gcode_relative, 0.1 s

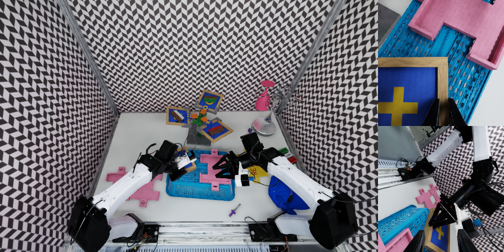R 182 -50 250, -28 94 -18, 44 30 85, 41. L 239 89 141, 23 -51 -83, -92 -40 -1, 13. Camera -107 58 905, 63 1 -78, -1 -100 -1

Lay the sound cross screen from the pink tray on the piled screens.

T1 G91 G1 X0.0 Y0.0 Z0.0 A0.0 B0.0 C0.0 S41.6
T2 G91 G1 X0.4 Y0.1 Z1.9 A0.1 B-0.1 C0.1 S25.6
